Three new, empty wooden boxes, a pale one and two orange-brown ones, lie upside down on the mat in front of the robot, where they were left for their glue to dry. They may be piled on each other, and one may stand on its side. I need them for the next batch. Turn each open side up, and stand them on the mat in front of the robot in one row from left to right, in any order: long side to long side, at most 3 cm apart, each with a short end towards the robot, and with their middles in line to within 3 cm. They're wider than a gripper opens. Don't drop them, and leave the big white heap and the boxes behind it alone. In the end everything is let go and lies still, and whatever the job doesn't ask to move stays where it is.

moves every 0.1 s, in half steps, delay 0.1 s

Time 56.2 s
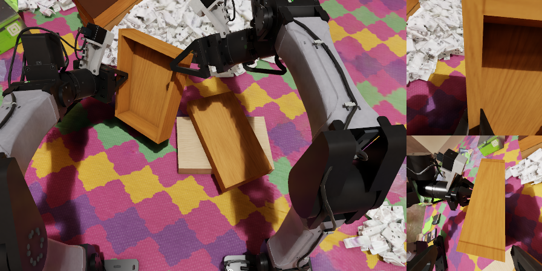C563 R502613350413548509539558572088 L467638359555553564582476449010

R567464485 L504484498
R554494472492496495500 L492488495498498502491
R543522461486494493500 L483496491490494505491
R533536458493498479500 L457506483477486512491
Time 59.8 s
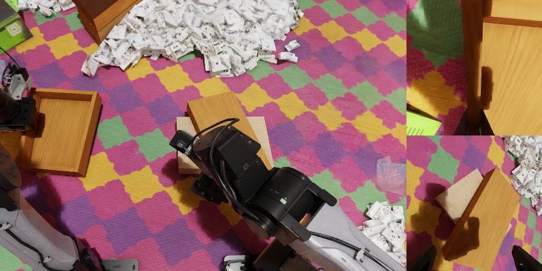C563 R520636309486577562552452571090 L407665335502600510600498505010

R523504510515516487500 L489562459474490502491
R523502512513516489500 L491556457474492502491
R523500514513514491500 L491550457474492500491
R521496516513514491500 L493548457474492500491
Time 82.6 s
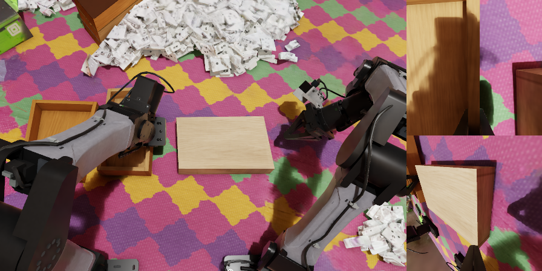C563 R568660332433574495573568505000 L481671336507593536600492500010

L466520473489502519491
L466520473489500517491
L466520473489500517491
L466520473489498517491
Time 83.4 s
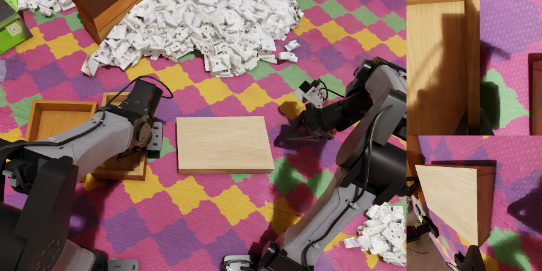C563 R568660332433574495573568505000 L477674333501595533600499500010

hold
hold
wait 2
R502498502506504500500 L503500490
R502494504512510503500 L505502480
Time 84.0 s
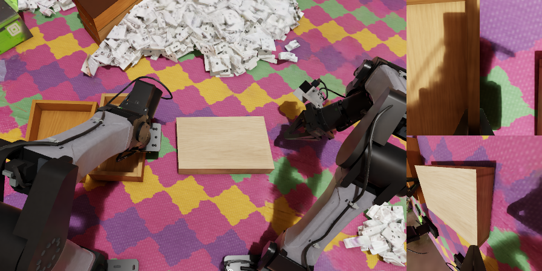C563 R568660332433574495574568505000 L477674332500595532600500500010

R501516510522518506500 L506506478
R503532520533526508500 L501512480
R504518526534520504500 L503510482500500500536
R508492535532514498500 L503508482498500500536
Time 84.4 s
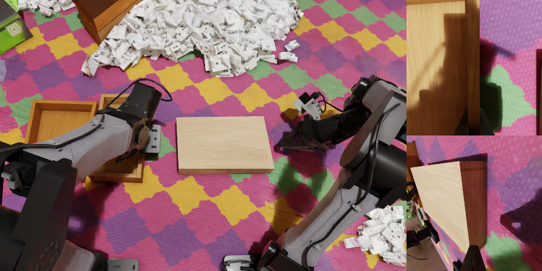C563 R568668329428570501570572501000 L476674332499594533600501500014

R509472541527508494500 L507506484498500498526
R504466530520504495500 L511502489
R501466520514504497500 L513502489
R501466518514504497500 L513502487
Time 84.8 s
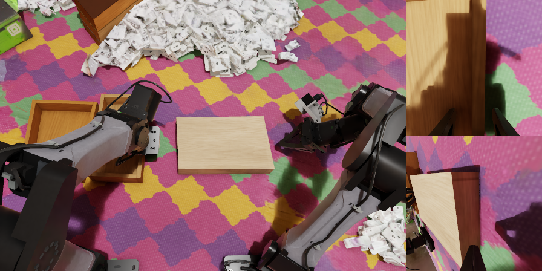C563 R569669331429570509570571504000 L475675331497595533600503500045

R499470516510502497500 L513502491
R499482510506502498500 L510484495
R500494504 L508466499
L508442499
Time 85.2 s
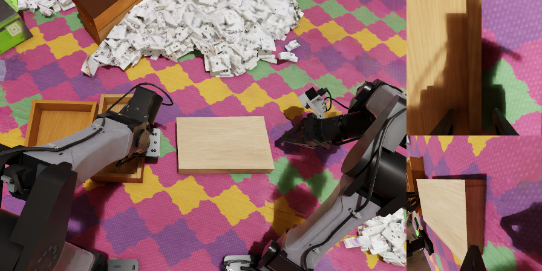C563 R569665333430570514571570507000 L476674330498594533600502500045

L508422499
L512422503495500492500
L514434499491500487500
L525452492482500477513
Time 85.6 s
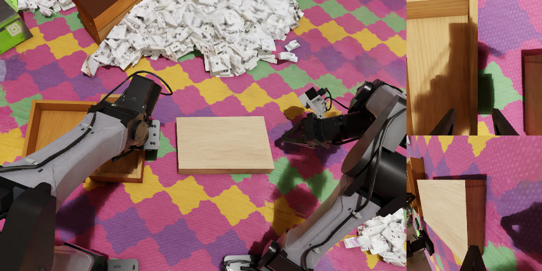C563 R569665333430570514571570506000 L477664331500594535600500500045

L533460486474502468513
L545462489473500460517
L553468490471500456511
L563484487467500456517
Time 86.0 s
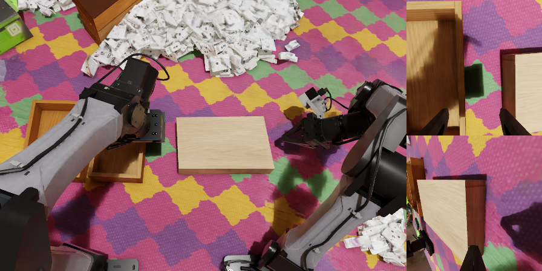C563 R569665333430570514571570506000 L481657331512595529599487499065

L567494485465500455511
L551500488470500466506
L549500492472500466511
L544500495476500468511
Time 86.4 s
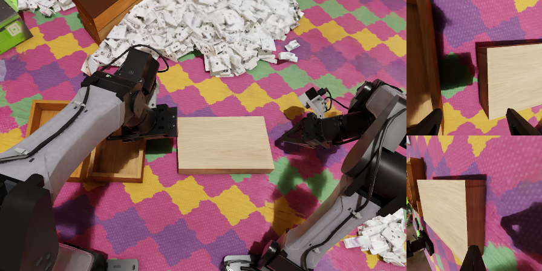C563 R569665333430570514571570506000 L489655329529594518596471500081

L544500499476498468506
L534500500480498474500
L530498502484498477500
L526500504485498479500
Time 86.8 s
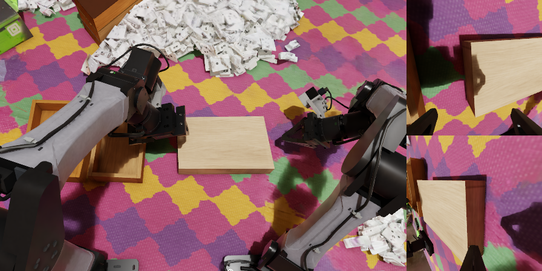C563 R569665334430570514571570506000 L495656328540591511591459503089

L526502504483498479500
L525504508483498479500
L527504510485498479500
L525500512487498479500
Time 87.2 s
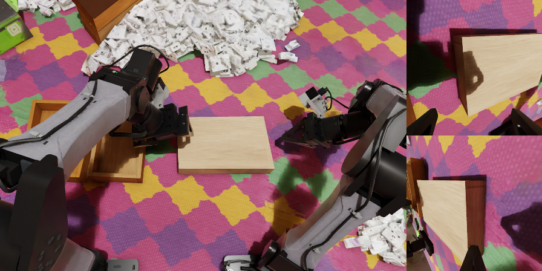C563 R569665334430570514571570506000 L497656327545589506589455505089

L521496514491498483500
L515496515495498486500
L513494517497498490500
L511496517497498490500
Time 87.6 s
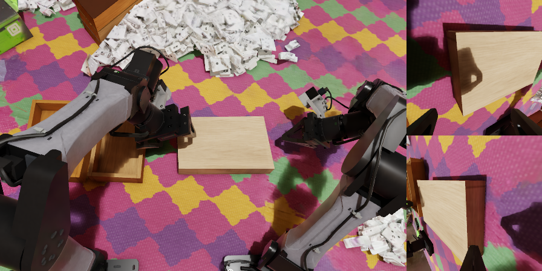C563 R569665334430570514571570506000 L499657326548587504587452507089

L509496517497500490500
L507498515497500492500
L503498508
L504498502
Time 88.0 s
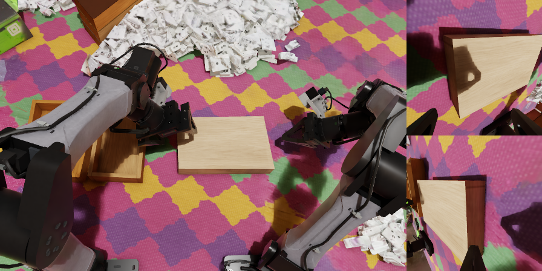C563 R569665334430570514571570506000 L500656328551586503585449508089

hold
hold
hold
hold
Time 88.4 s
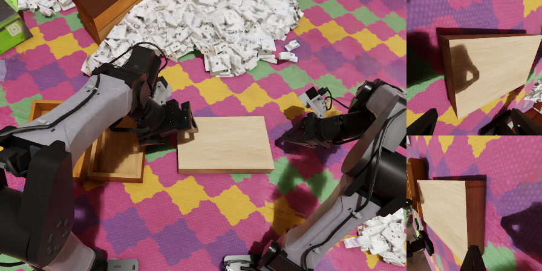C563 R569665334430570514571570506000 L500656329553585502585447508089

hold
R500522500 L500524500
R500544500 L502544500
R496560500 L506558498
R488574495 L509568493
R477568488 L515560491
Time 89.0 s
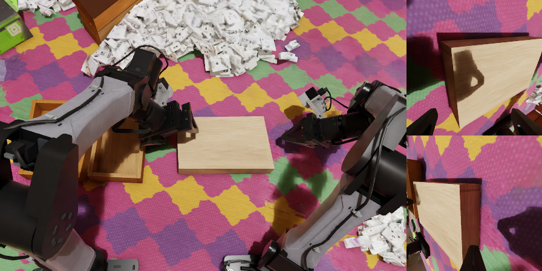C563 R570668335431571516572569508000 L501661330553585503585447508089

R471556490 L523546494
R463540491 L533530492
R458530493 L539524491
R446518492 L547520491
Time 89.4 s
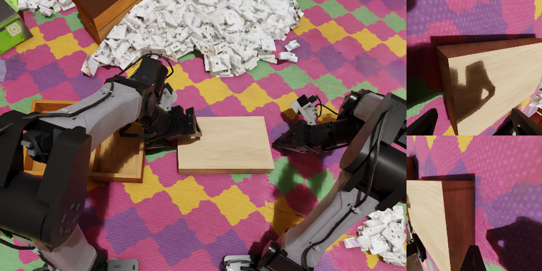C563 R566675333431571514572569507000 L504665331554584503584446507089

R438504494 L557520494
R446492496 L548514497500496506500
R452482499506502504500 L542504501
R454484495501500508500 L536494499
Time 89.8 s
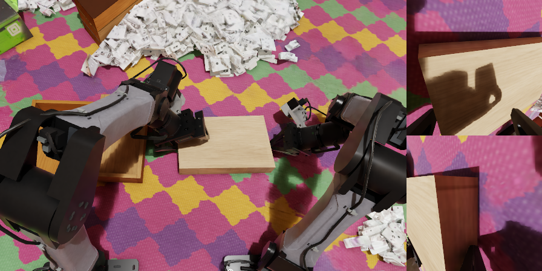C563 R562677334434574515575565506000 L508668330549587503587451510089

R455484489499500512500 L530488498503504492500
R455484485497498514500 L530478496503506490500
R455484483497498516500 L532470496503506490500
R453484483497498516500 L532456496503506490500
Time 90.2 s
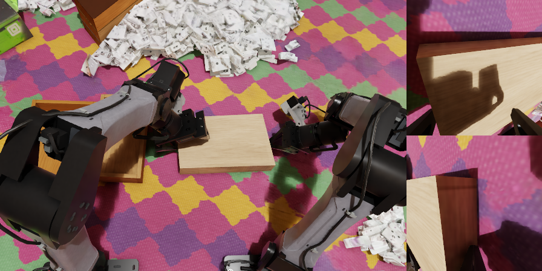C563 R562677334435575516576565506000 L508668330548588503587452511089

R453484481497498516500 L534444498503506488500
R457484483497498516500 L538430501505506486500
R463482489497500516500 L546416503507506480500
R467484492499500516500 L552404504510508479500
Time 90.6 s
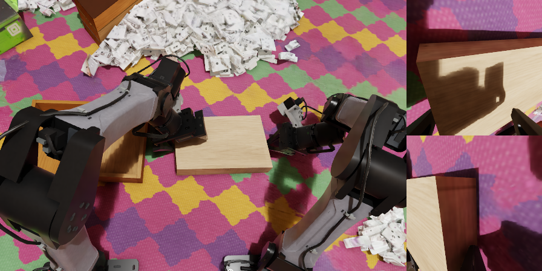C563 R560677333435575515576565507000 L506666329544590500589457514090

R467484492499500514500 L554394504510508477500
R465484491499500514500 L556388502512508475494
R463484491497500516500 L558386498512508475494
R463484489497500516500 L561390494510508473490
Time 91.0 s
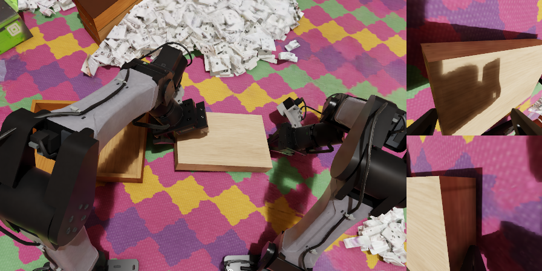C563 R559678333436575515576564507000 L507659331543590501589457514087

R463484489497498516500 L565392493508508473493
R467482490497500516500 L569398489508508473491
R471480490497498516500 L575402485506510474494
R475480490497500516500 L582408480504510474491
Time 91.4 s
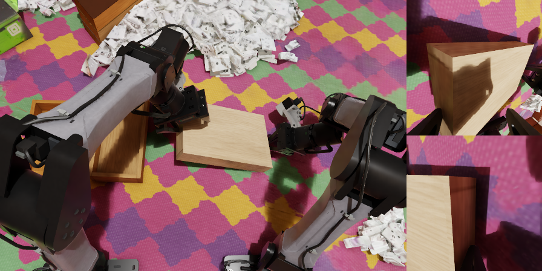C563 R559678333436575515576564507000 L508649333544590504589456514076

R477480490497500516500 L586412476504510474493
R479480490497500518500 L586424474502510476490
R479478490497500518500 L590428472500512476493
R478478492497500518500 L596426475500512472494
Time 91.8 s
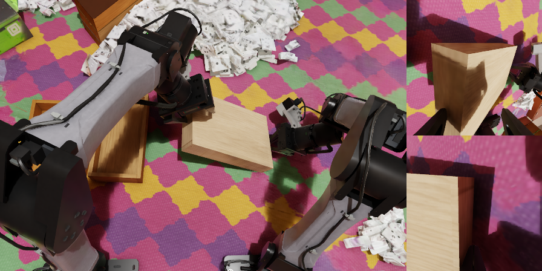C563 R560678333437576515577563506000 L512639335545589507588454513063

R478478492499498518500 L598432475498512470500
R480478495499498518500 L600440475496512466500
R484478495499498520500 L602442475495512462500
R490478495499498520500 L610442476495514458500
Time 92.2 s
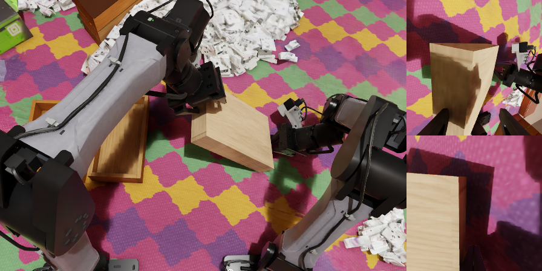C563 R561678333437576515578563505000 L518631335550586510586450512061

R496480498499498520500 L614440478495514456500
R502482498499496520500 L626438483497514454500
R508484501499496520500 L631440487497512454500
R504486498501496518500 L603462489496510466500
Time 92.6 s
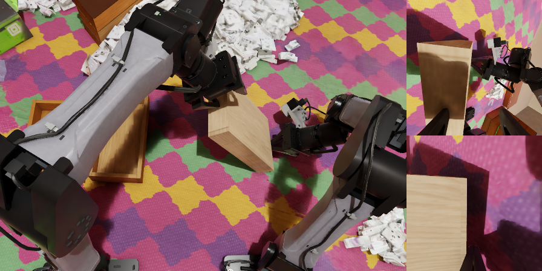C563 R563678333436576515577564505000 L528621335563577509577437510061

R504488498501498516500 L599472493496508470500
R506490498501498514500 L598478497496506472500
R504490500501498514500 L582488498498504478500
R508492501501498514500 L584492498499504480500
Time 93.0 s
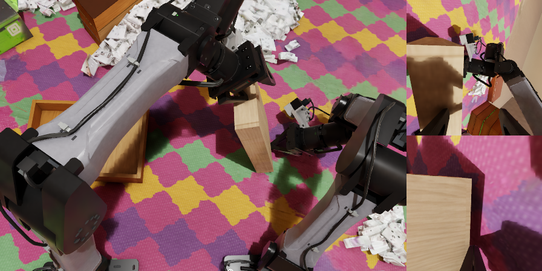C563 R565677333435574515576565506000 L541614335575566507566425508060

R510494499499498512500 L584494500497500480500
R516502499499498510500 L584498504497500480500
R518508497498498506500 L582500506499498482500
R516512497 L560494504499498488500
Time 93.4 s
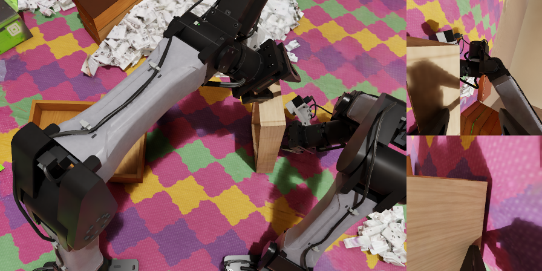C563 R564675334431571515573568507000 L552612335582558506557418506060

R516512497 L542486505498498494500
R516514497 L522462506500496496510
R516514499 L510440501500496494510
R518514499 L476440492501498482515
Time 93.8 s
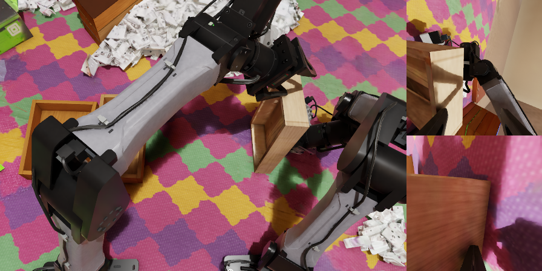C563 R564675333430570514572570507000 L558609336584554506553416507067

R516512499 L449452488502498472510
R514508501 L451468484500500476506
R508504501 L441464490509498465506
R504504500 L445464488517500453506
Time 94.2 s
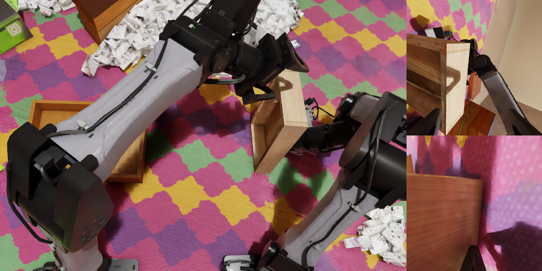C563 R566676333430570514571570506000 L552608336587549505548413512080

R502504500 L449476482515502457500
R502504500 L467484492519502455500
R502504500 L488486495523502454500
R502504500 L491498487521502457500
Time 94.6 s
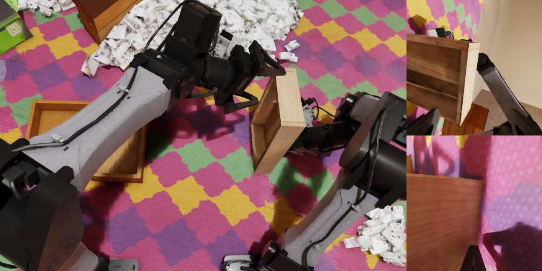C563 R566676333430570514571570507000 L543614334593535507534407513084

R502502500 L495480492521502463500
L498464498522500468495
L500464498524500472495
L500484496518500477500
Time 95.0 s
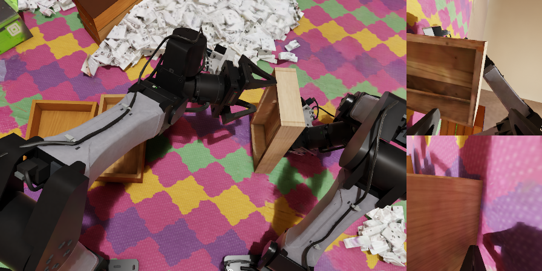C563 R566676333430570514571570507000 L543618334597522507521403510082

L498496496513500481500
L500502498509498485500
L500510498507498486500
L498514498505498488500
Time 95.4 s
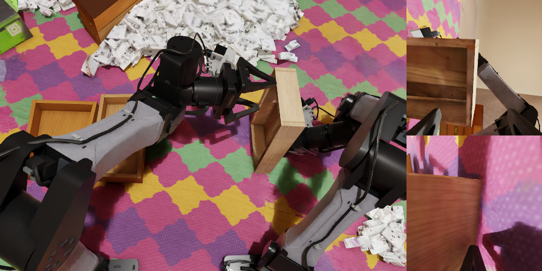C563 R566676333430570513571570507000 L543618333599514508513401506080

L498516498505498488500
L498512498505498490500
L498506498505498492500
L496500498504498494500
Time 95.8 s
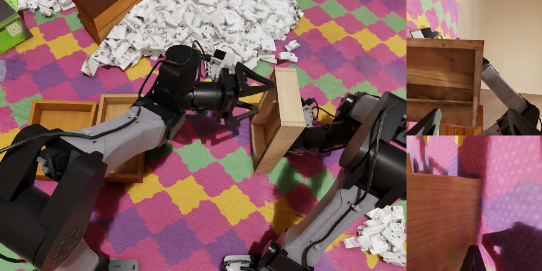C563 R566676333430570513571570507000 L543621334599511508510401506080

L496500496504498496500
L496502496
L496504496
L496502498
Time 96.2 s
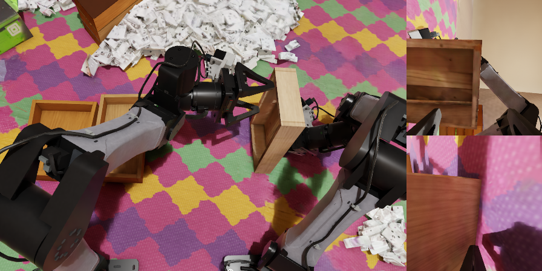C563 R566676333430570513571570507000 L543620333599510508509401505080

hold
L500496502
L500496502
hold
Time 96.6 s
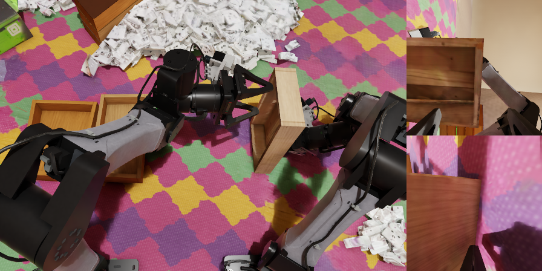C563 R566676333430570513571570507000 L543621333599509508508400504080

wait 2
L512498507500512500500
L523498512500524500500
L547498513500522500494
L564498507500516500494
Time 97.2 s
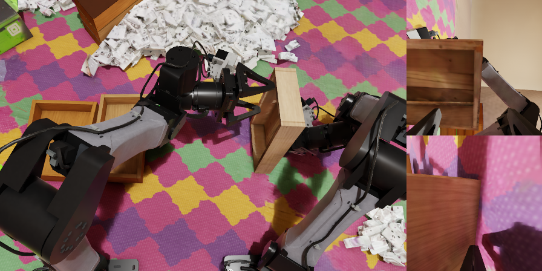C563 R566676333430570513571570507000 L546621336600508503508400503078

L565500495500512502486
L567500489500510502489
L552500496498506502482
L536502503498500502488
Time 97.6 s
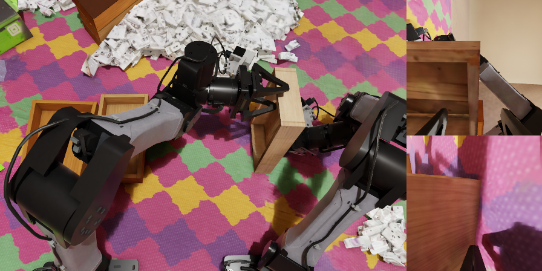C563 R566676333430570513571570507000 L553620334600507498507400502061

L524504508498498504460
L518502507498500502460
L518502505498500502464
L516502503498502502484
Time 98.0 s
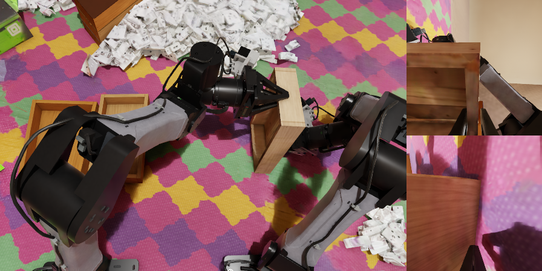C563 R566676333430570513571570507000 L555620334600507499507400501013

L516502505498500502490
L512502505496500504490
L506504504496500504491
R518482499 L504492498501504508491
